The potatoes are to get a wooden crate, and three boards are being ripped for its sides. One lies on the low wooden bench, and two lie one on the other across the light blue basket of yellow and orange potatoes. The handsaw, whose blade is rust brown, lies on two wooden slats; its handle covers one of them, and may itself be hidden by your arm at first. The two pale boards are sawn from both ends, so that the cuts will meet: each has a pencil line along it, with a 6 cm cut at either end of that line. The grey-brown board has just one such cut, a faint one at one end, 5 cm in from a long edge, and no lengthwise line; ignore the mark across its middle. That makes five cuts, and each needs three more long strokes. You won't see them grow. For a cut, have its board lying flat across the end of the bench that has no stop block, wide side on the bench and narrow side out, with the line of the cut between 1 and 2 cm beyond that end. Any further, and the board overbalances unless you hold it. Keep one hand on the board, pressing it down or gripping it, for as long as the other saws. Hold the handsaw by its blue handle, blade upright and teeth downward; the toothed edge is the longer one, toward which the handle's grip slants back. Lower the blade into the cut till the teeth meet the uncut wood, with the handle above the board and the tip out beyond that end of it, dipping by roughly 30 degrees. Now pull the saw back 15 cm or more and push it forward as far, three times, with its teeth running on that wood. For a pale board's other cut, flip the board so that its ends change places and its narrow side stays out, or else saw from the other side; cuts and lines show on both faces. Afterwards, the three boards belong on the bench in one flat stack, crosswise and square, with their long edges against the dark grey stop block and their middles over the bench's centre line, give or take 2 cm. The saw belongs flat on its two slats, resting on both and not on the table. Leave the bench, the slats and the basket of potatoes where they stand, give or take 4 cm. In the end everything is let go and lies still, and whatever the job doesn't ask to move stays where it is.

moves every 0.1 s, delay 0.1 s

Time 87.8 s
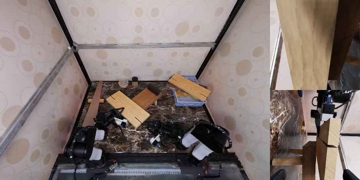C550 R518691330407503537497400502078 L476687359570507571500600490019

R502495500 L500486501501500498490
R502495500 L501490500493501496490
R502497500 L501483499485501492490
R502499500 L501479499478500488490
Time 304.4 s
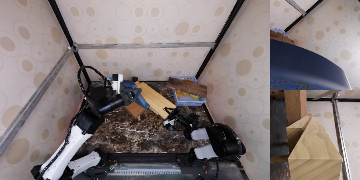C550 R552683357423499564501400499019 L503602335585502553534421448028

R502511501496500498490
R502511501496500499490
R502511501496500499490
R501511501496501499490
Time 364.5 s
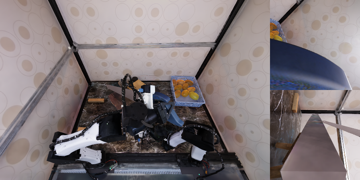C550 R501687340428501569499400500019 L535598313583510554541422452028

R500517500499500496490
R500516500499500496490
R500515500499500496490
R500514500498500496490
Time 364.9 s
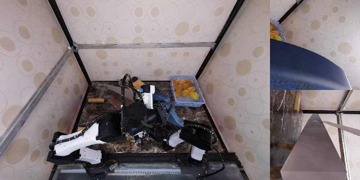C550 R501688340428501569499400500019 L535598313583510554540422452028

R500514500498500496490
R500514500498500495490
R500514500498500495490
R500514500498500495490
R500513500498500495490
R500513499498500495490
R500513499498500495490
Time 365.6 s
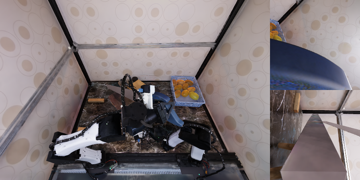C550 R501688340428501569499400500019 L535598313583510554540422452028

R500513500498500495490
R501512500498500495490
R500512500498500495490
R500512499498500496490
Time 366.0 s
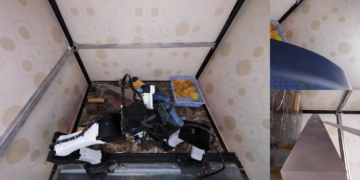C550 R501689340428500569499400500019 L535598313583510554540422452028

R500512500498500496490
R500511500498500496490
R501511500498500496490
R500511500498500496490
R500511500498500496490
R500510500498500496490
R500510500498500496490
R500510500498500496490
R500510500498500496490
R500510500498500496490
R500510499498500496490
R500509500498500496490
R501508500499500497490
R501508500499500497490
R501508499499500497490
R500508499498500497490
R501507499
R501507500
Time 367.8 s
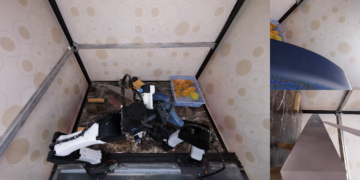C550 R501689340428500569499400500019 L535598313583510554540422452028

R501507500
R501507500
R501507500
R501507500
R501507500
R501507500
R501506500
R501507500
R501507500 L497501501
R501507500 L495503501500500499490
R501507499 L493505501
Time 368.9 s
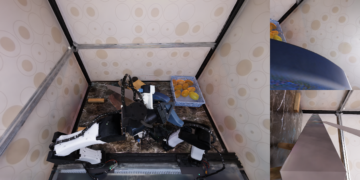C550 R501689340428501569499400500019 L535599313584510554541422452028

R501507500 L490505502
R501507499 L488502503500500497490
R501507500 L486500504500500496490
R501507499 L487501504500500496490
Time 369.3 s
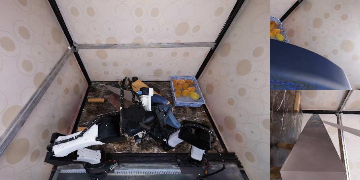C550 R501689340428501569499400500019 L532603313584511553541422452028

R501507500 L488501504499500496490
R501507500 L489502504499500497490
R501506500 L489503504499500497490
R501506499 L488500505500499495490
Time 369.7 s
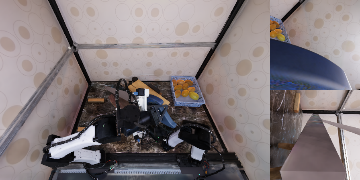C550 R501689340428501569499400500019 L529605314584511553541422452028

R500506499 L488496506500498494490
R501506500 L493502503500498494490
R501506500 L498509499500498494490
R501506500 L502519496499499496490
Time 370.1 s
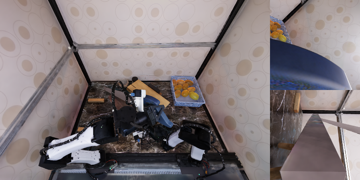C550 R501689340428501569499400500019 L527609315583509555539421452028

R501506500 L503521496499499498490
R501506500 L503514495499500497490
R501506500 L501508495499501496490
R501506500 L497501500498501494490
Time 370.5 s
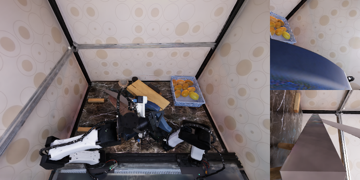C550 R501689340428501569499400500019 L528618314583512554543424451028

R500506500 L494497504497501493490
R500506499 L493496507496501493490
R500506499 L493496509496501493490
R501506500 L493498509496501493490
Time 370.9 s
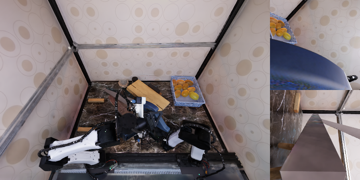C550 R501689340428501569499400500019 L526619316583510555542424450028

R501506500 L494500509496502494490
R501506500 L494500508496502494490
R501506500 L495499508496502494490
R500506500 L494498507496502494490
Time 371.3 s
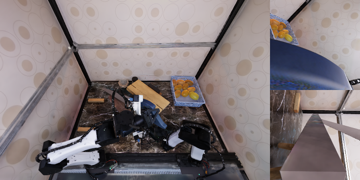C550 R501689340428501569499400500019 L524621320583510555542424450028

R500506500 L494498507496503494490
R500505500 L493497508498502494490
R501506500 L493495508499502494490
R500505500 L493493508500502493490
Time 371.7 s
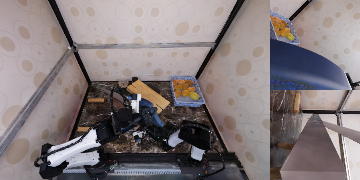C550 R501689340428501569499400500019 L522625324583511554542423452028

R500505500 L493491508500502493490
R500505500 L493491508501502493490
R500506500 L493490507501502493490
R500505500 L493489507501502493490
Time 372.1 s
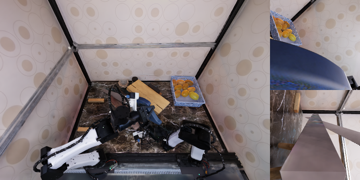C550 R501689340428501569499400500019 L520627328583512555542422453028

R500505500 L493488507502502493490
R500505500 L494490506502503494490
R500505500 L495493504501505495490
R500505500 L490487505502504494490
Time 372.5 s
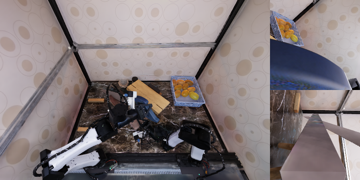C550 R501689340428501569499400500019 L517629332583512555542422454028

R500506500 L486480507503504493490
R500506500 L483479505504503493490
R500505500 L482480503505502493490
R500506500 L486487502504502494490
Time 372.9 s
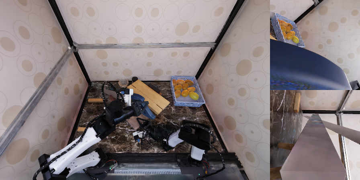C550 R501689340428501569499400500019 L512628335583510554540421454028

R500506500 L488495504503500496490
R500505500 L493502505501500498490
R500505500 L496506504500499500490
R500506500 L496501503
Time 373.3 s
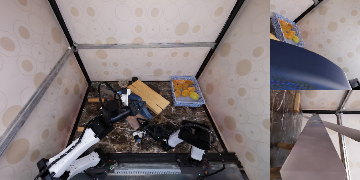C550 R501689340428501569499400500019 L510631336584512553540421454028

R501506500 L496496503
R501506500 L496494503501498497490
R500505500 L496494503500498497490
R500505500 L496493503500498497490
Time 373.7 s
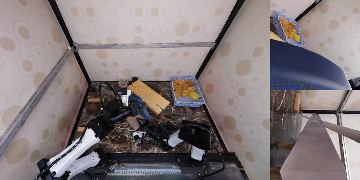C550 R501689340428501569499400500019 L510632336584512553540421454028

R500505500 L496493502500498497490
R500505500 L497493502500498497490
R500505500 L498494502500498497490
R500505500 L498495501
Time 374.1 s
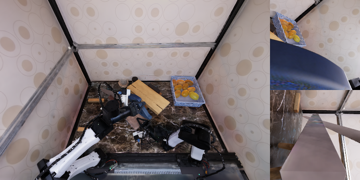C550 R501689340428501569499400500019 L509631336584511553539420454028

R500505500 L499496501
R500505500 L499498501
R500505500
R500505500
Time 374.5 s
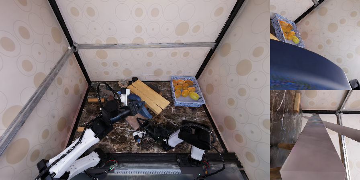C550 R501689340428501569499400500019 L509630337584509554538420454028

R500505500
R500505500
R500503500500500499490 L502503499
R500500500 L504505496501501499490
L503507498499499499490
L500508501497498499490
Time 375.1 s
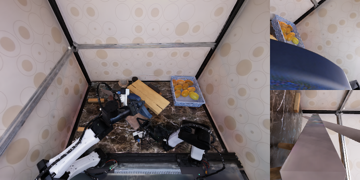C550 R501689340428501569499400500019 L509630337583507555538420454028

L504506499495496500490
L507504496494493501490
L518498485494493502490
L526492476493494503490
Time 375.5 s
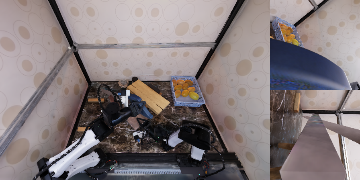C550 R501689340428501569499400500019 L511630334581507558540420454028

L533485468493496503490
L537484465494497504490
L539486463495498505490
L541487461495498505490
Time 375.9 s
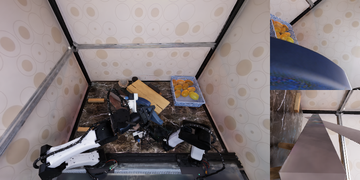C550 R501689340428501569499400500019 L523621322581508559540420455028

L541486460496500505490
L541485459496501504490
L535489464497503504490
L531492468497504503490
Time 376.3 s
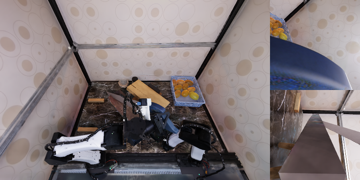C550 R501689340428501569498400500019 L536613309581508559541420455028

L521499477497505504490
L516503482498506504490
L507510491498508504490
L502514496498510504490
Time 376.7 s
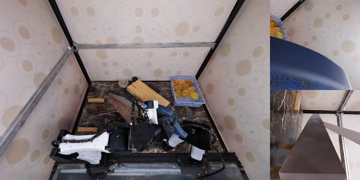C550 R501689340428501569498400500019 L539610306581508559540420455028

L491522506498511503490
L482529514498513502490
L475531520498513501490
L474529521498513500490
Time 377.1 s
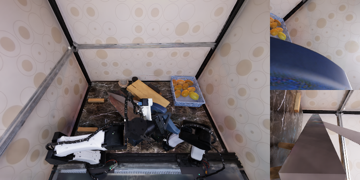C550 R501689340428501569498400500019 L531616314581508557540420455028

L475528521498514499490
L476529521499514499490
L477530522499512500490
L477529523499511501490
